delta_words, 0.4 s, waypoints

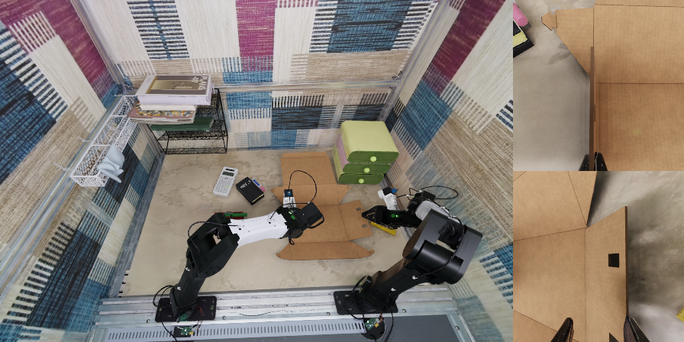R 426 806 408, -52 73 45, 82 58 1, 40. L 105 802 411, 2 77 64, 100 -4 2, 2. Camera 883, -2 78 63, 100 3 0

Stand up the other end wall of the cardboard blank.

R tipaway 0 open 1 L left 14 down 2 near 5 tipleft 4 close 2
